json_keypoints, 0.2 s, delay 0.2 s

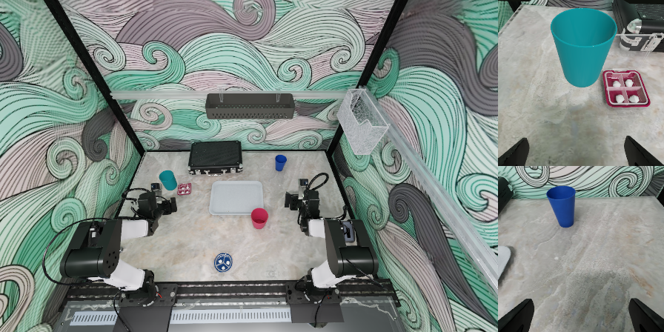R 389 -296 84, 88 3 -48, 3 -100 -2, 93. L 374 332 57, 80 9 -59, 11 -99 0, 93. Camera -122 -56 898, 64 -2 -77, -1 -100 1
{"right": {"points": [283.9, -299.9, 140.8, 387.8, -239.5, 84.9, 390.8, -352.0, 82.4]}, "left": {"points": [278.0, 321.1, 127.2, 380.7, 275.8, 56.8, 368.1, 387.7, 56.3]}}

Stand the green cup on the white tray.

{"right": {"points": [345.9, -286.4, 185.5, 442.9, -223.9, 120.2, 448.8, -336.3, 118.3]}, "left": {"points": [319.0, 362.2, 191.2, 393.0, 291.7, 106.9, 416.7, 401.7, 110.8]}}
